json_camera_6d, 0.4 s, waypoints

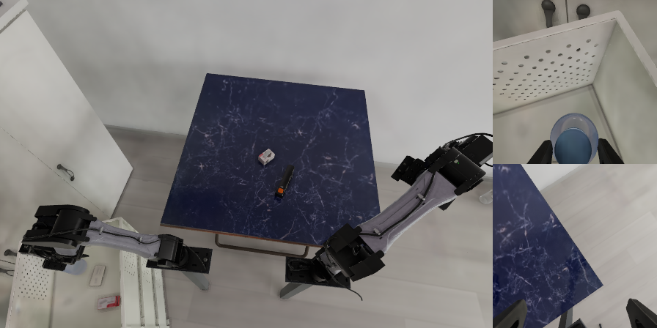R 461 54 722, 30 16 94, 74 58 -33, 92. L -716 345 996, -72 33 61, 5 -86 51, 42. Camera 947, 2 -51 -86
{"right": {"position": [0.461, 0.054, 0.722], "rotation": [0.597, -0.800, -0.059, 0.743, 0.580, -0.334], "gripper": 0.092}, "left": {"position": [-0.716, 0.345, 0.996], "rotation": [-0.694, -0.398, -0.600, 0.047, -0.857, 0.513], "gripper": 0.042}}

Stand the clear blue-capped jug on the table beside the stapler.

{"right": {"position": [0.461, 0.054, 0.722], "rotation": [0.598, -0.799, -0.059, 0.743, 0.580, -0.334], "gripper": 0.092}, "left": {"position": [-0.715, 0.347, 0.998], "rotation": [-0.697, -0.395, -0.598, 0.046, -0.857, 0.513], "gripper": 0.015}}
